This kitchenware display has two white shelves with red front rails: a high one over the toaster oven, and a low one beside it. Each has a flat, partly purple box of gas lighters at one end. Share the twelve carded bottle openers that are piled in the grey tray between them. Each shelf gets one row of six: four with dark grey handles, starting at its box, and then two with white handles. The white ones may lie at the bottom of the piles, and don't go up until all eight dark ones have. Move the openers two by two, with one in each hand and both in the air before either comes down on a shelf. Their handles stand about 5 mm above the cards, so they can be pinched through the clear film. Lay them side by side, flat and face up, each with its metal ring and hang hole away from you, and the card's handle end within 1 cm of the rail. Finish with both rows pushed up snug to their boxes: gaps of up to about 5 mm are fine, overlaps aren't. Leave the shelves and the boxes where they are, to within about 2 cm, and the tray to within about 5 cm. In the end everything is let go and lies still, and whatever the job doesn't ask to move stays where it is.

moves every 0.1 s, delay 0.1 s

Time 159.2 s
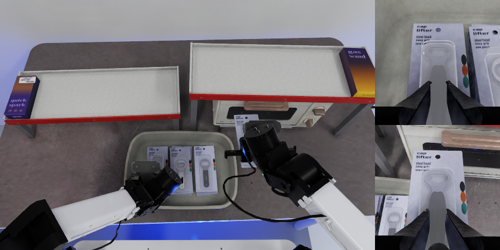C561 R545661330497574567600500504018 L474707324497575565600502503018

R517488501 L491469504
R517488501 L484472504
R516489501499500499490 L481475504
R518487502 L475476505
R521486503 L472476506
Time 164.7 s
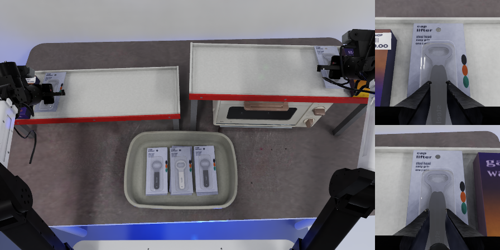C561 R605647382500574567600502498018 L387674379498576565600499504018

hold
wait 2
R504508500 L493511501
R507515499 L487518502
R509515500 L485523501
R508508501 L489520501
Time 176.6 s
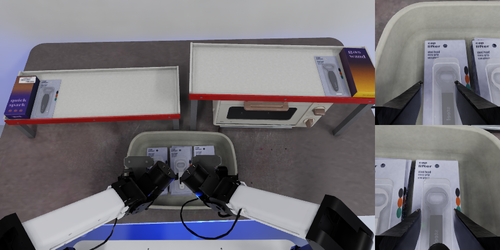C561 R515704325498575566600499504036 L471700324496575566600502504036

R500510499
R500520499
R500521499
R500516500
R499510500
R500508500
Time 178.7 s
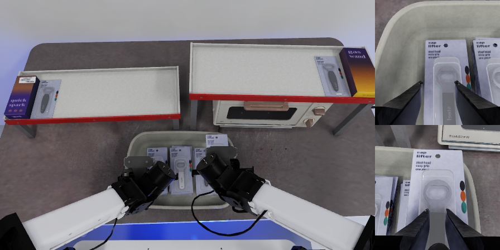C561 R525690327499574567600499503018 L471700324496575566600502504036

R503492500 L505505500
R503491501 L507505500
R503492501 L507504500
R503493500 L508503501
R503492500 L508503501
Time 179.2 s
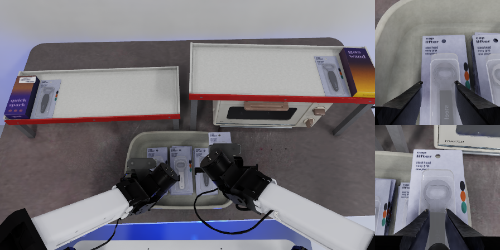C561 R527686327499574567600498503018 L472703324495576565600503504036

R503492500 L508502501
R501495500 L506500502
R499498500 L505498502
L504497502
L503498501
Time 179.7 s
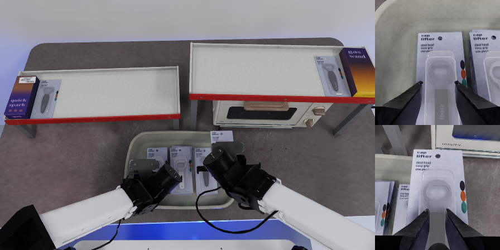C561 R528685327499574567600498503018 L473704324495576565600503504036

L503498501
L503498501
L502498501
L502498501
hold
hold
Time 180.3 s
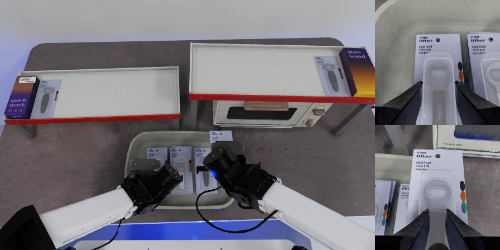C561 R527685327498575566600499504018 L474703324496575566600502504036

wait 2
R505493500 L500511500
R509486500 L500521499500499500500
R512481500 L499522498
R513481499 L499516499
R514482498 L500509501
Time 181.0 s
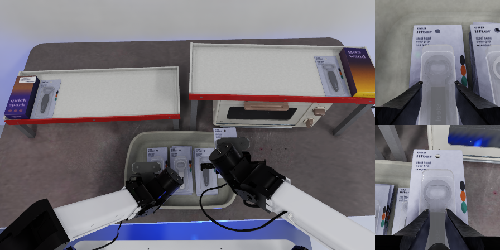C561 R532678328498574567600499504018 L474710324496575566600502505036

R513481498 L499508500
R513481499 L499505499500500500464
R513482499499500500490 L498504498499500500464
R513482498 L497504497499500501478
R513482498 L498503497498500501484
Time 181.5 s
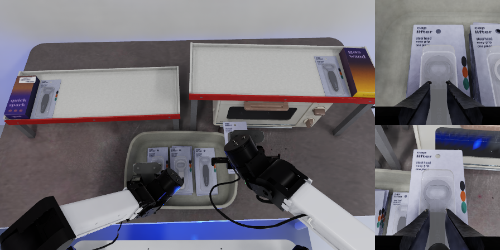C561 R537669328498575566600500503018 L475711325496574567600501505018

R513481498 L497492497498500501484
R513481498500500500490 L495481497498500501484
R512481498 L493472500
R512482499 L490470502
R519475502 L475466504
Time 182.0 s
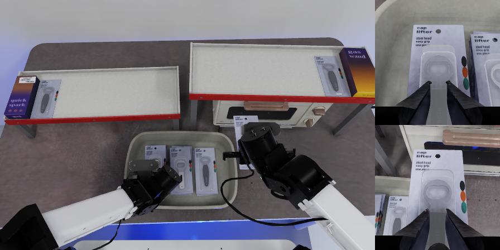C561 R543659328498574567600500503018 L472702325495575566600501506018

R525469504500501500490 L463460506
R523474506 L464465507
R518484507 L472476505499503501490
R515492510 L476483503498504501490
R514492512 L477481504499503501490
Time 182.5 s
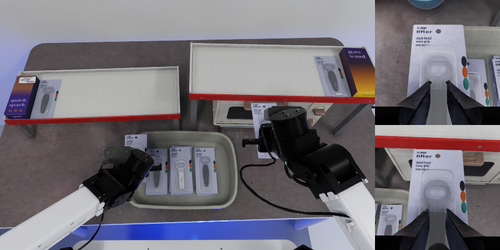C561 R555649332500574567600500501018 L455687328495575566600501506018

R515494517 L475479505
R515496520 L472477507
R515497522 L471477508
R510496517 L481484506
R508497516502499501490 L483487508500503500490
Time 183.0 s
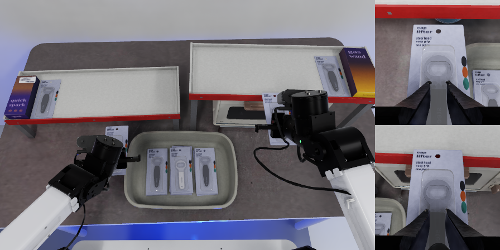C561 R562648340500575566600499501018 L444679330494575566600502507018

R509497518 L481487512500503499490
R511498521 L478486517
R512498521 L480488519501503499490
R512498522501500501490 L480492523501503500490
R514498524 L479494528501503500490
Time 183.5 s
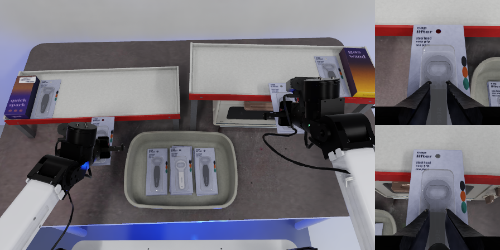C561 R568648349500575566600500500018 L433675337495576564600501506018

R514498525 L478494532502504499490
R510498518 L485494524502504499490
R509498518 L486493525503503499490
R512497521 L484494529503503499490
R515499525 L479495533503502499490
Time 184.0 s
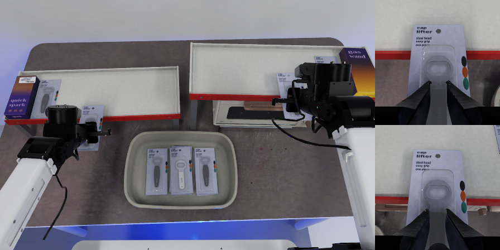C561 R574647358500575566600500499018 L422676349496577564600501506018

R510500518 L486495524502503500490
R509499518 L486494525502503500490
R511498521 L483495528502503499490
R515500524 L478496532
R510501517 L485496524502502499490
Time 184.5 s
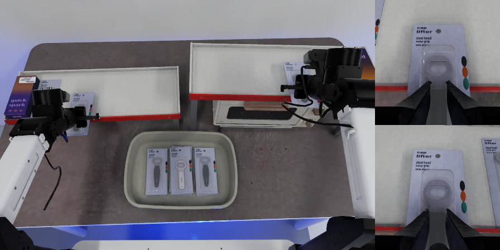C561 R582647369501575566600500499018 L411676363496577564600501505018

R509501516 L486496523502503500490
R509501518 L485497525502503500490
R510503518 L484498525
R508504515 L488498520
R505502512 L492497516
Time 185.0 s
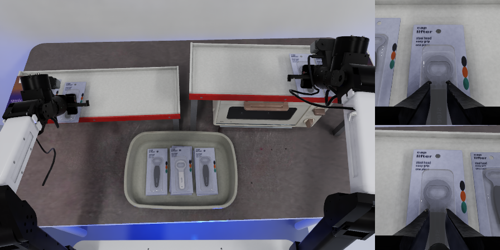C561 R587648377501575566600500499018 L404676372496576564600501505018

R504502510 L493499513
R503503508 L494500511
R502503506 L496500509
R501503506 L497499508
R501503506 L498499508
